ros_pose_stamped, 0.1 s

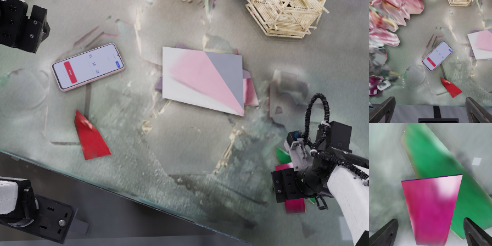R 235 -278 15, 2 -1 -100, 43 -90 1, 84. L 275 321 314, 47 -1 -89, -1 -100 1, 94. Camera 9 5 862, 33 1 -94, 30 -95 10
right_pose: {position: {x: 0.2349, y: -0.2779, z: 0.0153}, orientation: {x: 0.975, y: 0.220, z: 0.008, w: 0.005}}
right_gripper: {position: 0.0839}
left_pose: {position: {x: 0.2752, y: 0.3209, z: 0.3137}, orientation: {x: 0.971, y: -0.006, z: 0.240, w: 0.005}}
left_gripper: {position: 0.0940}

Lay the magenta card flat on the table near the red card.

right_pose: {position: {x: 0.2333, y: -0.2780, z: 0.0106}, orientation: {x: 0.976, y: 0.216, z: -0.004, w: 0.003}}
right_gripper: {position: 0.0824}
